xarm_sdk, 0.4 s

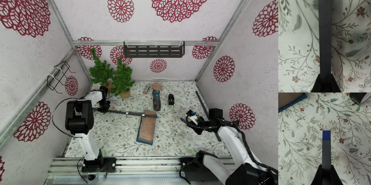R 222 -293 99, 41 37 -83, 69 -72 1, 14. L 369 335 36, 4 10 -99, 97 -23 1, 14. Camera -56 59 795, 63 0 -77, -1 -100 0
right.set_servo_cartesian([221.5, -293.1, 99.1, 179.1, -33.5, 44.3])
right.set_gripper_position(125)
left.set_servo_cartesian([369.4, 335.0, 35.6, 179.3, -5.8, 76.5])
left.set_gripper_position(126)

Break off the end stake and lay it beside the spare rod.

right.set_servo_cartesian([212.0, -342.4, 85.3, 178.5, -35.6, 33.4])
right.set_gripper_position(0)
left.set_gripper_position(0)
